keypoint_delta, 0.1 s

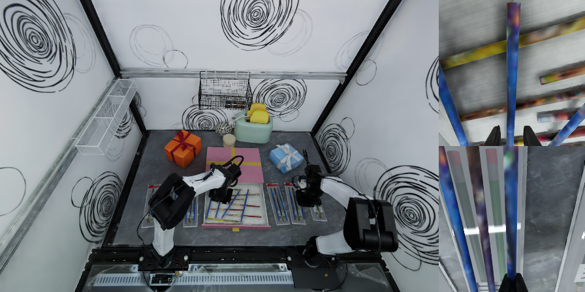R 425 849 343, 1 100 1, 100 -1 -7, 6. L 23 846 357, 0 100 0, 97 0 -25, 20. Camera 884, 2 77 64, 100 -2 0

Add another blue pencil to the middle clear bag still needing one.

R499509499502499495490500496 L498507498503500499495499502
